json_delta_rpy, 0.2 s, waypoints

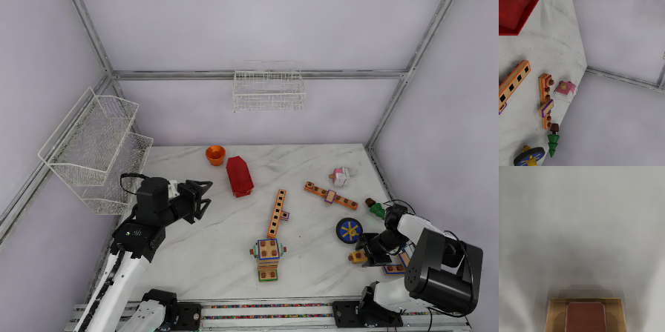R 173 -344 21, -2 26 -97, -100 -9 -1, 55. L 273 174 287, 70 -59 -41, 40 -16 90, 55. Camera -127 62 878, 65 -1 -76, -2 -100 0

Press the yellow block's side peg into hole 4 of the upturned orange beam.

{"right": {"position": {"x": 0.9, "y": 0.7, "z": -2.4}, "rotation": {"roll": 0.3, "pitch": 0.4, "yaw": 0.3}}, "left": {"position": {"x": 0.0, "y": 0.0, "z": -0.2}, "rotation": {"roll": -0.1, "pitch": 0.0, "yaw": 0.0}}}
